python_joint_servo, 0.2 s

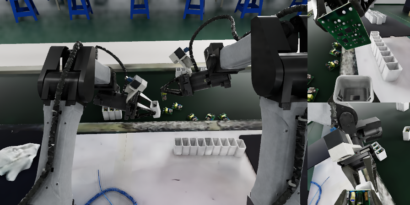R joints 1 117 79 -29 -68 -38, 418 -35 180, 12 93 -34, 85 -28 -44, 30. L joints -4 144 101 -63 77 106, 412 7 99, -13 -97 -21, -99 13 1, 35. Camera -109 11 573, 76 -1 -65, -2 -100 -1
right.servo_j([0.026, 2.040, 1.371, -0.504, -1.190, -0.656])
right.gripper.move(0.030)
left.servo_j([-0.066, 2.520, 1.769, -1.104, 1.349, 1.847])
left.gripper.move(0.035)

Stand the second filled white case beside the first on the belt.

right.servo_j([0.063, 2.034, 1.344, -0.373, -1.245, -0.626])
right.gripper.move(0.024)
left.gripper.move(0.029)
